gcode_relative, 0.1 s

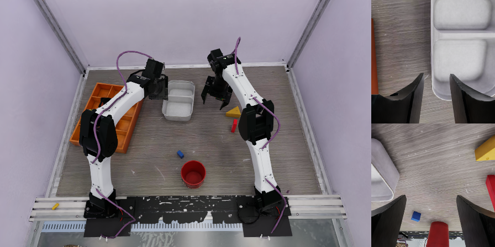R 429 -130 109, 11 9 -99, -33 -94 -12, 72. L 474 102 113, 57 -15 -81, -11 -99 11, 36. Camera -141 -35 952, 49 3 -87, -1 -100 -4

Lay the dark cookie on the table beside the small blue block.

T1 G91 G1 X12.1 Y-7.5 Z0.3 A-0.8 B-2.0 C1.7 S71.6
T2 G91 G1 X0.0 Y0.0 Z0.0 A0.0 B0.0 C0.0 S36.0
